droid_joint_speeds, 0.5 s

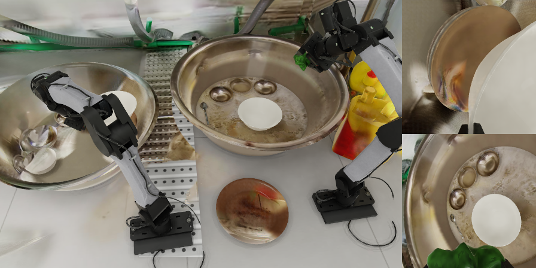R joints 22 82 109 -74 9 63, 325 -206 376, 69 11 -72, -48 -67 -57, 53. L joints 41 110 104 -77 31 -13, 344 503 184, 40 -32 -86, 69 -52 51, 6. Camera -436 254 944, 65 -11 -75, -16 -99 0

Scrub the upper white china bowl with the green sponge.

[0.00, 0.01, 0.00, 0.00, 0.01, 0.00, 0.46, 0.00, 0.01, 0.01, -0.02, 0.00, 0.01, 1.00]
